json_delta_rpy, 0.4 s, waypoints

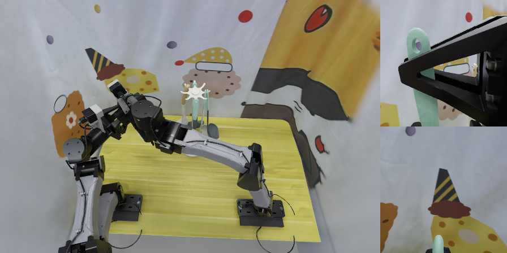R 250 233 453, 76 64 1, 63 -75 20, 8. L 226 230 403, 71 -65 29, -66 -75 -5, 41. Camera -165 0 926, 54 1 -84, 4 -100 1

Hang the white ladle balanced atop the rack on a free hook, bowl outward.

{"right": {"position": {"x": 0.3, "y": -29.8, "z": 9.4}, "rotation": {"roll": 3.7, "pitch": 5.1, "yaw": -1.4}, "grip": 0.00}, "left": {"position": {"x": -4.6, "y": -2.2, "z": 14.5}, "rotation": {"roll": -0.2, "pitch": -1.6, "yaw": -0.6}, "grip": 0.43}}
